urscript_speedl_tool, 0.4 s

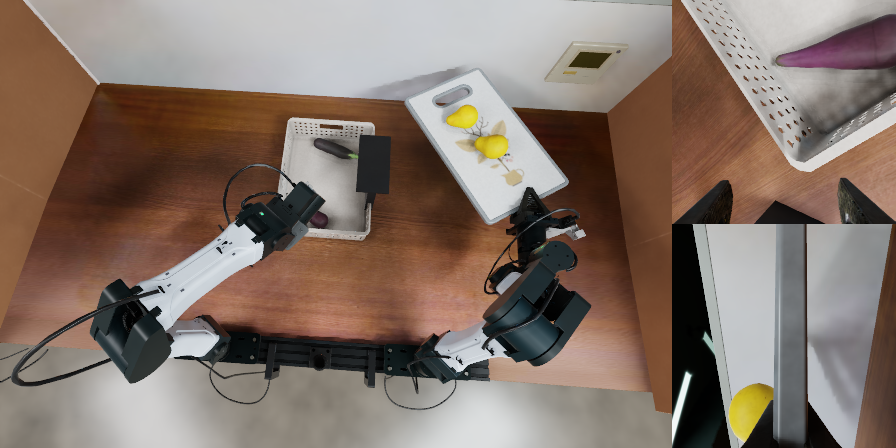R 439 751 341, 10 -3 99, -2 100 3, 10. L -124 787 296, -13 86 49, 67 44 -59, 50. Camera 945, 0 94 33, 100 0 0

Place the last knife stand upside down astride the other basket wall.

speedl(in_tool([0.000, 0.000, 0.000, 0.00, 0.00, 0.00]), a=5) # right
rq_move(255) # right
speedl(in_tool([-0.225, -0.094, -0.095, -0.68, -0.44, 0.11]), a=5) # left
rq_move(119) # left
